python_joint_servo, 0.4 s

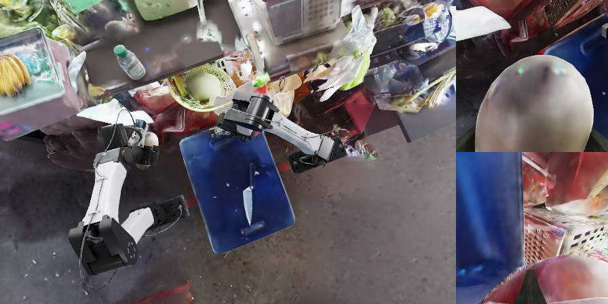R joints 48 152 52 36 15 -48, 286 -62 -309, 47 15 -87, 88 0 48, 0. L joints -5 76 37 -39 6 24, 236 271 -56, 21 -13 -97, -50 -87 0, 89. Camera 4 -1 867, 13 -1 -99, -35 -94 -4
right.servo_j([0.831, 2.646, 0.909, 0.623, 0.253, -0.837])
right.gripper.move(0.000)
left.servo_j([-0.088, 1.323, 0.651, -0.672, 0.107, 0.420])
left.gripper.move(0.089)

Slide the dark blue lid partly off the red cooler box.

right.servo_j([0.807, 2.684, 0.962, 0.627, 0.244, -0.875])
left.gripper.move(0.070)
